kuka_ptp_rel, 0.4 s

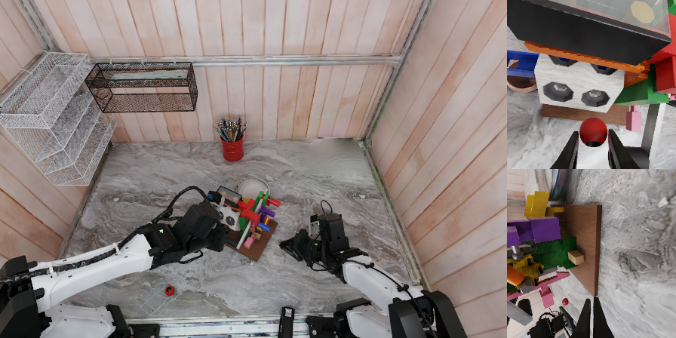R joints 12 61 18 0 -36 56, 230 -155 59, 41 70 -59, -29 -51 -81, 1. L joints -54 76 52 -22 -11 -31, 247 31 135, 53 -41 -74, -39 -90 22, 27. Camera -115 -55 858, 63 -1 -77, -3 -100 -1

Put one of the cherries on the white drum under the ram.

R: GRIP(1.8)
L: PTP_REL {A1 -0.12, A2 0.29, A3 0.23, A4 -0.11, A5 -0.34, A6 -0.15}
L: GRIP(25.4)
